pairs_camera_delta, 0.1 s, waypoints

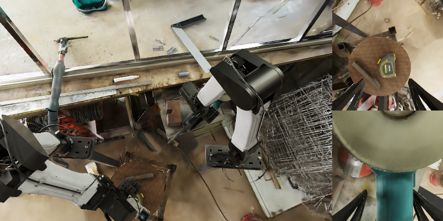R 185 -9 855, 33 3 94, 67 69 -26, 90. L -135 342 686, 24 49 84, -53 79 -31, 91. Camera 823, 0 -37 -93

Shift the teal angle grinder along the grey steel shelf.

R: position x=+4 y=+8 z=+1 rotation rx=-1.2 ry=+0.4 rz=-0.6 grip=+1 | L: position x=+3 y=+0 z=-9 rotation rx=-0.5 ry=+0.1 rz=+0.0 grip=+1
